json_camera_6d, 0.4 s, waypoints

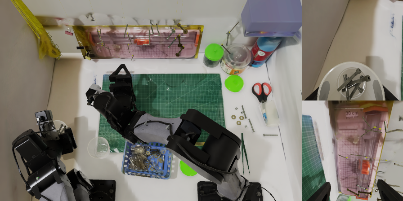R -89 -81 829, 0 -79 61, -7 -61 -79, 77. L -301 105 812, -16 -37 92, 97 -24 8, 69. Camera 861, -3 -35 -94
{"right": {"position": [-0.089, -0.081, 0.829], "rotation": [-0.997, 0.048, 0.056, -0.074, -0.607, -0.791], "gripper": 0.077}, "left": {"position": [-0.301, 0.105, 0.812], "rotation": [-0.188, -0.900, -0.393, 0.968, -0.236, 0.079], "gripper": 0.069}}

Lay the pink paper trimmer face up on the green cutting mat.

{"right": {"position": [-0.106, -0.138, 0.831], "rotation": [-0.999, 0.005, 0.045, -0.042, -0.475, -0.879], "gripper": 0.078}, "left": {"position": [-0.298, 0.110, 0.829], "rotation": [-0.191, -0.901, -0.389, 0.972, -0.229, 0.053], "gripper": 0.066}}
